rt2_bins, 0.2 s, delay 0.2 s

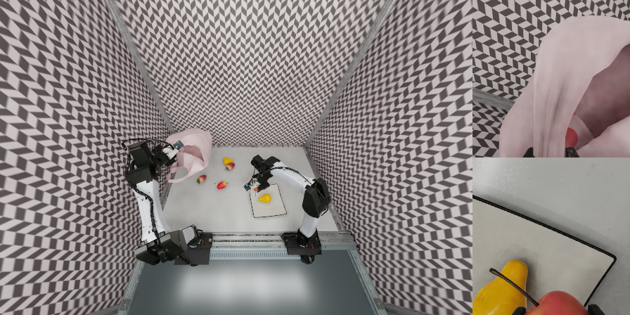R 265 -61 126, -10 20 -97, 87 49 1, 37. L 352 378 413, 93 -17 -34, -37 -56 -74, 18. Camera -107 66 900, 63 0 -78, 0 -100 0

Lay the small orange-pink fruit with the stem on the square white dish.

0 113 116 116 129 123 141 255 128 128 128 128 128 128 255
